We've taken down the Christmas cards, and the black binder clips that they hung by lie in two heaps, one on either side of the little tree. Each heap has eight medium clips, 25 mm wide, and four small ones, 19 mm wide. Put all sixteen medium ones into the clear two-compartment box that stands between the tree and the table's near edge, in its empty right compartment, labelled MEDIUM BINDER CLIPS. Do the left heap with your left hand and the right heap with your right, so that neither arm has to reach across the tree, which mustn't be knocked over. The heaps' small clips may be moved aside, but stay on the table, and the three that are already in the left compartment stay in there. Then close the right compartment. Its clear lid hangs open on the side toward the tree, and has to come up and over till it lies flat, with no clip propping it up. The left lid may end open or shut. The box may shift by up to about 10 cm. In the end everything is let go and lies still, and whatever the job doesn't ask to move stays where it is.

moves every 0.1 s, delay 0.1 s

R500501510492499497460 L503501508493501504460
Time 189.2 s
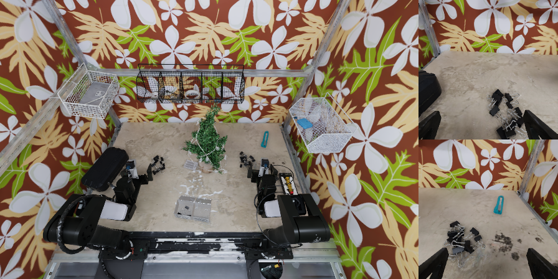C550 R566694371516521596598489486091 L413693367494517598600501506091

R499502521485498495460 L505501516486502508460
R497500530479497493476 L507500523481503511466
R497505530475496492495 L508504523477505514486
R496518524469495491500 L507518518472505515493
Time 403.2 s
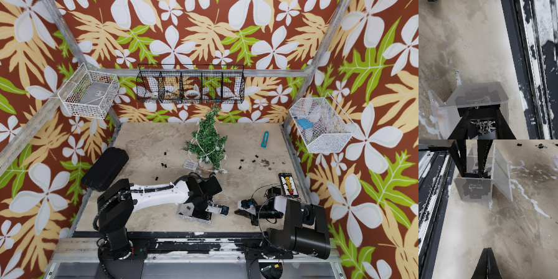C550 R530714314413549511512498599000 L498710312524597492472499404025

L497510505
L497508504
L497505505
L497503505
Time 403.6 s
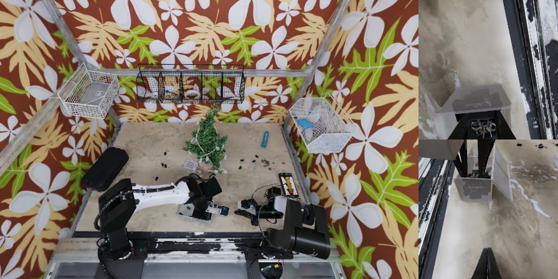C550 R530714314413549511512498599000 L498712312524597492472499404025

L497503505
L496503504
L496503505
L496503504
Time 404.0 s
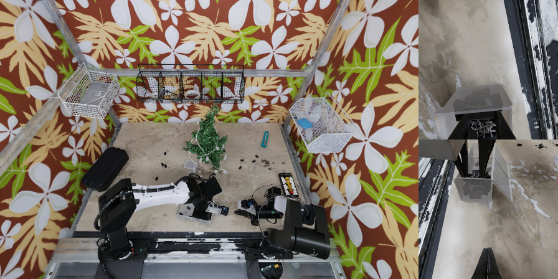C550 R530714314413549511512498599000 L498712313525597492472500404025

L497503502
L498502501
L498502500
L498502500
L498502500
L498502500
L498502500
L498502500
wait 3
L499501500500500501514
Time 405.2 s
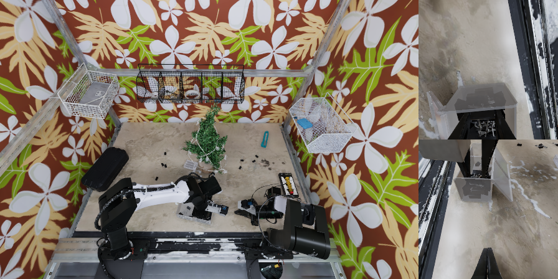C550 R530714314413549511512498599000 L498712314524597492472499404025

hold
hold
L502495500501500499490
L503493501501500498490
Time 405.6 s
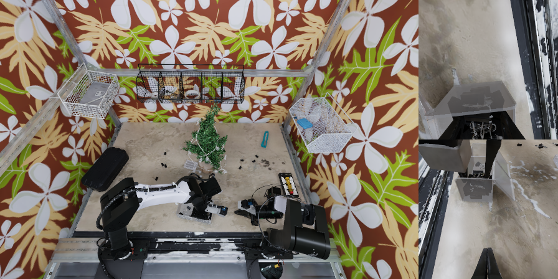C550 R530714314413549511512498599000 L497714313522597492473498404035

L503493500501500498495
L504494500
L504494500
L504494500
L498485499
L493476498
L486464499501498499500
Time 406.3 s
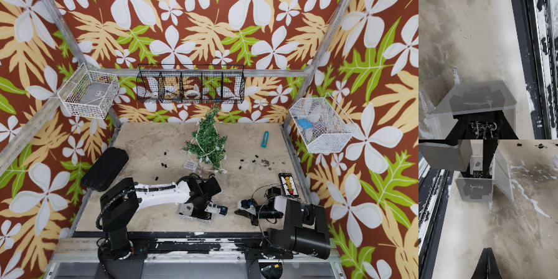C550 R530714314413549511512498599000 L496713313522597493473499404028

L482457500500495500500
L482463501500494501500
L476473504500490502500
L469483506500487504500
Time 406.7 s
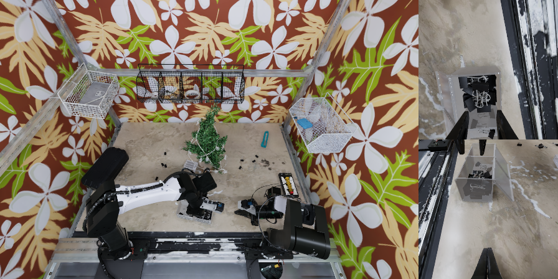C550 R530714314413549511512498599000 L492702313524597494475500403028

L462489509500484506500
L458493509499482506500
L457496509499482506500
L458498509499482506500
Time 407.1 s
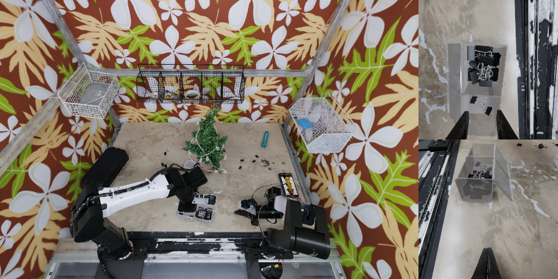C550 R530714314413549511512498599000 L482697316522598498489501401028

L459498509499482506500
L459499509499482506500
R490503504 L459499508499483506500
R480505508 L459499508499483506500
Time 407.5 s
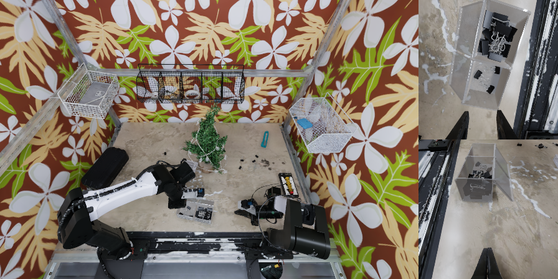C550 R530714314413549511512498599000 L470695320518598502507500400028

R471507512 L460499508498483506500
R470507521501504501500 L460500507498483506500
R473505527502507501500 L460500507498484506500
R476503531503508501500 L460500506498484506500
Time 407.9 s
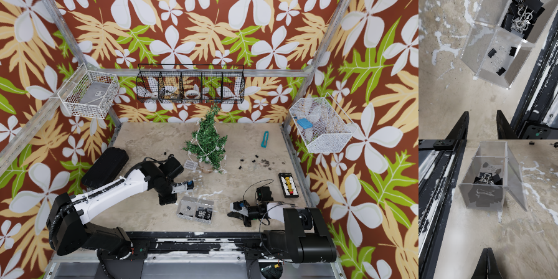C550 R521717313413549505506501600000 L458694324514599504524501403028

R476501532504508501500 L460500506497484505500
R475501532505507501500 L460501505497484505500
R479499528506506501500 L460501505497484505500
R484497525506506501500 L461501504497485506500
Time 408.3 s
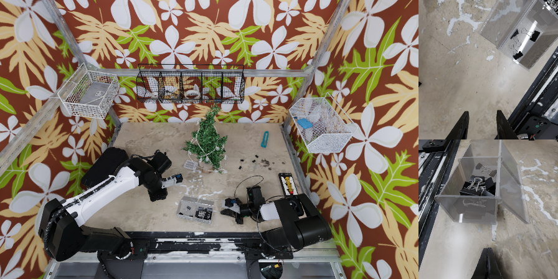C550 R514720316413549505508504600000 L446693327509599505541501409028

R492497521506506500500 L462501505497486505500
R496497517505505500500 L462502504496486505500
R498497514505504499500 L473503501497491504500
R498497511504503499500 L476504500497492504500
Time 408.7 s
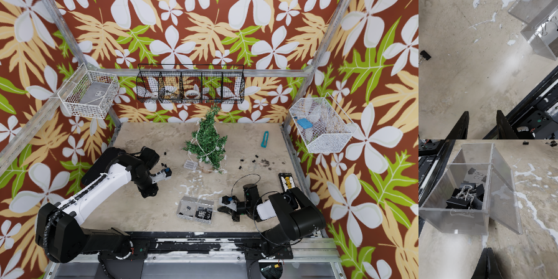C550 R511720319413548508511503599000 L435692330505600504556501417028

R498497510504503499500 L478504500497493504500
R499497510504502500500 L476505501497492503500
R499497509504502500500 L483505499497495503500
R499497507503501500500 L486507498497496503500
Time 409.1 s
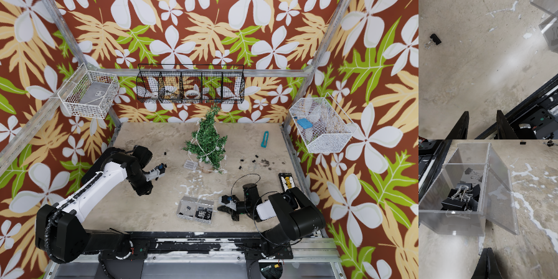C550 R511720321413549510512501599000 L428692332503600504563501423028

R499497505 L488508498496496503500
R499497503 L487509498496495503500
R499498501 L488510499496496502500
L489511499496496502500
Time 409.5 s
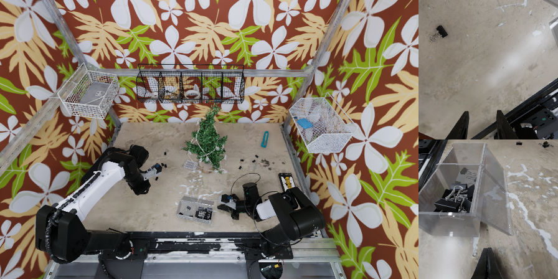C550 R511720322414549512514499599000 L425693333501600504567502426028

L489511499496496502500
L490511500497496502500
L492510500497497502500
L495508500497498502500
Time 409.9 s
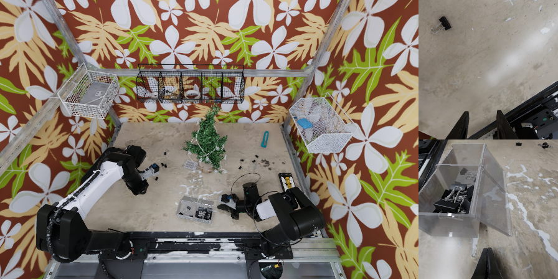C550 R511720322414549512514499599000 L422694333500600502570501429028

L497507500497499502500
L498507499
L498506499
L498506499
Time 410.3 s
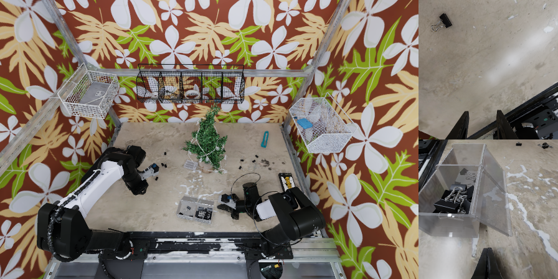C550 R511720322414549512513499599000 L422695333500600501571501429028

L498505499
L499504499
L499502499
hold
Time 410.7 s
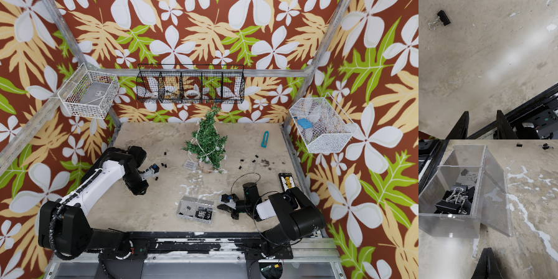C550 R510719322413549512513499599000 L422696333499600500571501429028

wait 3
R497501502500502500500
R493501504500503500500
R490502505500505500500
R490503507500506499500
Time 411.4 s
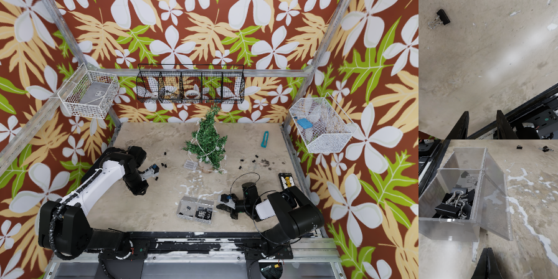C550 R509719322413548512513499599000 L421696333499600500571501429028

R490503509500507499500
R490503511500508498500
R492502515500510499500
R495501520501513501500
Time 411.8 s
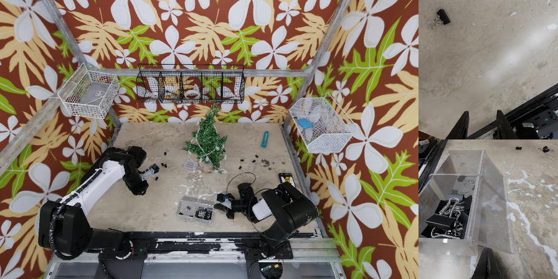C550 R505720323413548513515500599000 L421696332499600500571501430028

R497497525502515505500
R499494526503515508500
R500487522505514513500
R500481518507512518500
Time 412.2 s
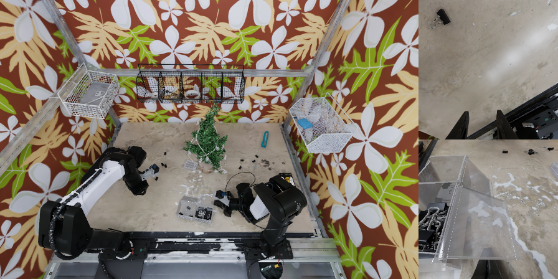C550 R503720328413544522524500597000 L421696332499600500571501430028

R499472515508509517500
R498464514508507516500
R497457509507504511500
R497458502505501508500
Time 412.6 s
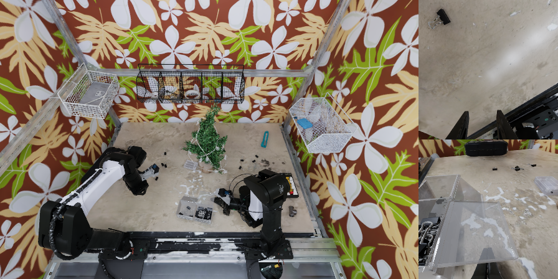C550 R502715332409530529530501595000 L421696332499600500571501430028

R497462493503497504500
R498475484497494501500
R499490476492490497500
R498497472491487496500
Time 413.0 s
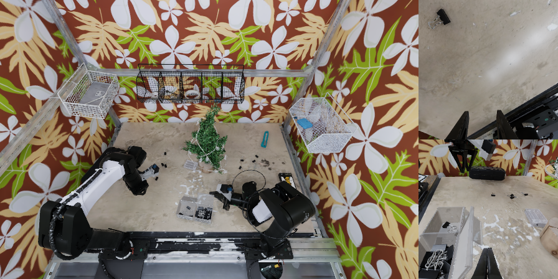C550 R500699331406519528527493596000 L421696332499600500571501430028

R497502470492486495500
R497504470493485496500
R499506470494485496500
R501505472496485497500
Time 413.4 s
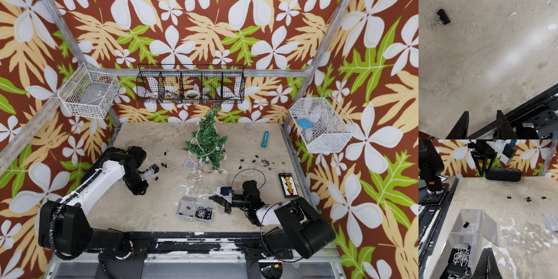C550 R500697324403522514513496599000 L421696332499600500571501430028

R512506476497491496500
R521507479498497495500
R527509482497504492530
R527516481495507489530
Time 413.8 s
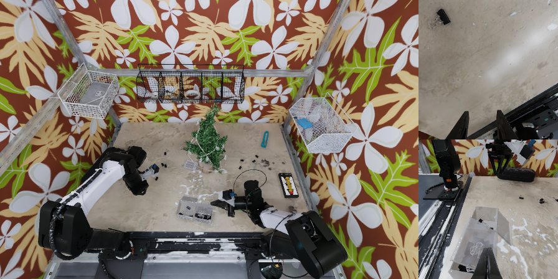C550 R503695318403523506505494600005 L421696332499600500571501430028

R524521482492509487519
R517525487490507489500
R516527489489508489500
R515527492489508489500
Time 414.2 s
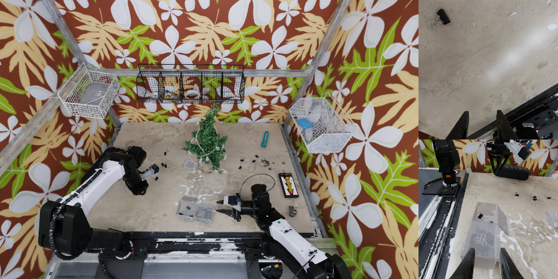C550 R508694314405528512510492599029 L421696332499600500571501430028

R515521493492509490500
R514517494494508491500
R514517495494508491500
R514518496493508491500
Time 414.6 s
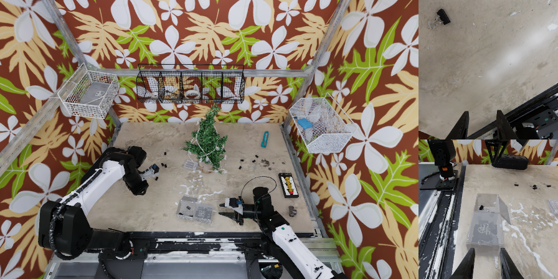C550 R512696312407534516515494599029 L421696332499600500571501430028

R513515497495507492500
R510512498496506493500
R507509500497504495500
R504507501498503496500
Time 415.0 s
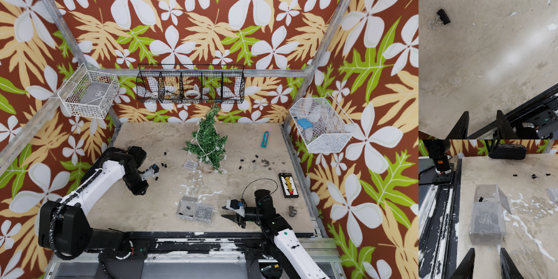C550 R514699310410539519519497598029 L421696332499600500571501430028

R503505502499503497500
R503504503499503497500
R503503503500503498500
R502502503
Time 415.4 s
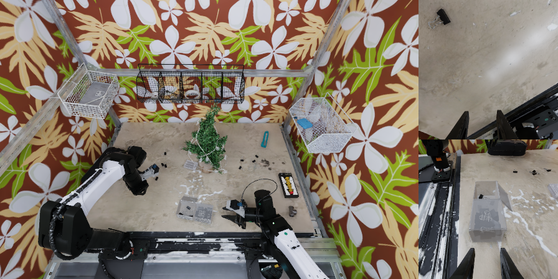C550 R515700310411541519520499598029 L421696332499600500571501430028

R501500502
hold
hold
hold
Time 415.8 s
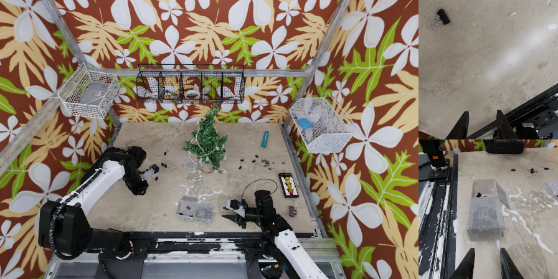C550 R515700311411542521522498598029 L421696332499600500571501430028

hold
hold
hold
hold
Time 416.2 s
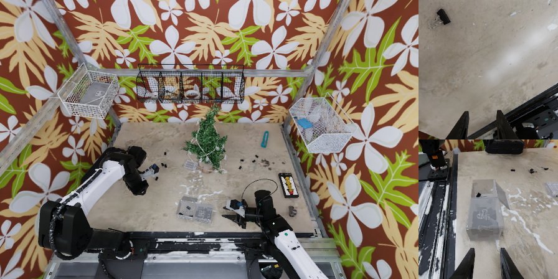C550 R515700311412542521522497598029 L421696332499600500571501430028

hold
hold
hold
hold
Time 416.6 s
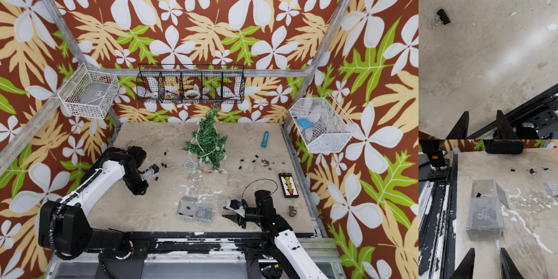C550 R515700311411542521522497598029 L421696332499600500571501430028

hold
hold
hold
hold
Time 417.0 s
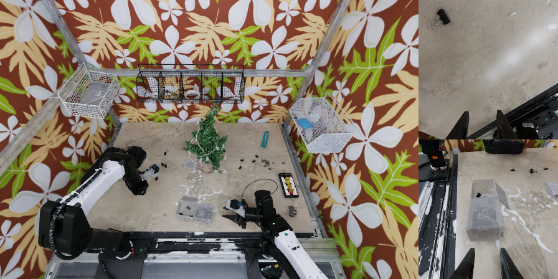C550 R515700311411542521522497598029 L421696332499600500571501430028

done
